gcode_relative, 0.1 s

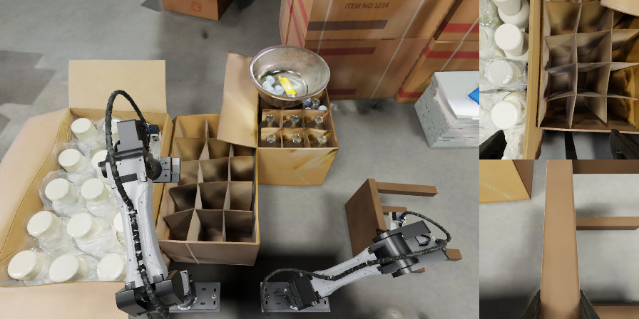R 228 -542 272, 72 -2 -70, -6 -100 -3, 30. L 281 225 635, 47 3 -88, 3 -100 -2, 93. Camera -108 3 1286, 55 0 -84, 0 -100 0

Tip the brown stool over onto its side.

T1 G91 G1 X-0.5 Y1.2 Z-0.5 A0.2 B-0.1 C0.1 S0.0
